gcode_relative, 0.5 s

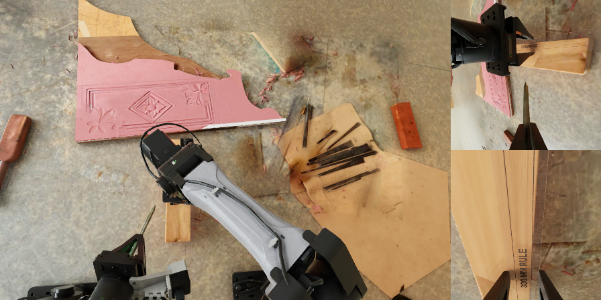R 231 -21 68, -3 -1 -100, 1 -100 1, 30. L 126 71 183, 68 -20 -70, -72 0 -69, 7. Camera 152 -24 712, 28 -14 -95, -4 -99 14

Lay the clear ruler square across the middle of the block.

T1 G91 G1 X-0.3 Y0.1 Z-0.1 A0.0 B0.0 C0.0 S15.0
T2 G91 G1 X0.0 Y0.0 Z0.0 A0.0 B0.0 C0.0 S0.0
